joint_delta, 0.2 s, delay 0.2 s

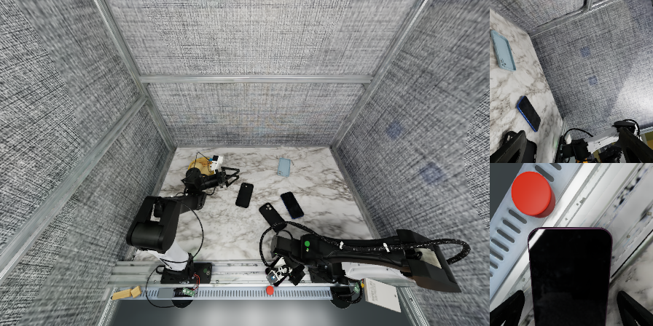R joints 76 73 32 -37 -13 -49, 18 -90 18, -16 23 -96, 81 58 0, 93. L joints -8 98 39 65 65 -77, 351 99 219, 29 -96 5, -32 -5 95, 93. Camera -60 64 795, 64 0 -77, -1 -100 0

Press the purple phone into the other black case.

R500500500500500500461 L500495499495494508501
